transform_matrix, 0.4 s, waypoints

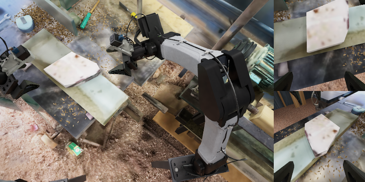R 406 -20 108, 4 89 -46, 100 -5 -1, 88. L 382 258 110, 27 -54 -79, -89 -46 1, 91. Camera 57 1 729, 33 -14 -93, -17 -98 9
right matrix: 0.029 0.999 0.043 0.406 0.460 -0.051 0.887 -0.020 0.888 -0.006 -0.461 0.108; gripper: 0.088
left matrix: 0.369 -0.889 0.272 0.382 -0.703 -0.458 -0.544 0.258 0.608 0.009 -0.794 0.110; gripper: 0.091

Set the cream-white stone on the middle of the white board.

right matrix: 0.027 0.999 0.040 0.407 0.462 -0.048 0.886 -0.019 0.887 -0.006 -0.462 0.108
left matrix: 0.365 -0.889 0.277 0.382 -0.704 -0.458 -0.542 0.258 0.609 0.002 -0.793 0.112; gripper: 0.092
